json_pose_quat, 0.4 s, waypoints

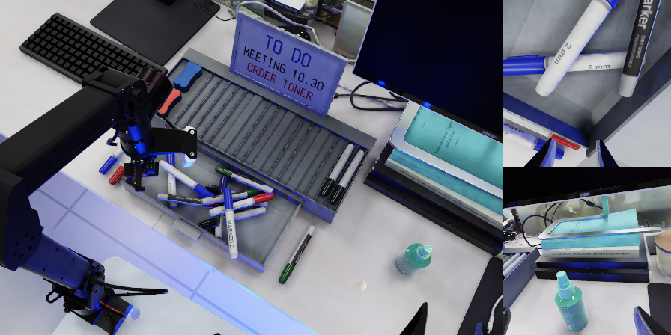R 241 -256 164, 98 19 -8, 18 -97 -17, 88. L 257 335 96, -3 4 -100, -85 -53 0, 29. Camera 25 -26 867, 38 21 -90, 48 -88 0
{"right": {"position": [0.241, -0.256, 0.164], "rotation": [0.125, -0.733, -0.008, -0.668], "gripper": 0.088}, "left": {"position": [0.257, 0.335, 0.096], "rotation": [0.012, -0.875, 0.483, 0.023], "gripper": 0.029}}

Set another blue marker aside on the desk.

{"right": {"position": [0.241, -0.256, 0.165], "rotation": [0.125, -0.733, -0.008, -0.669]}, "left": {"position": [0.258, 0.280, 0.110], "rotation": [-0.020, -0.741, 0.671, -0.020]}}
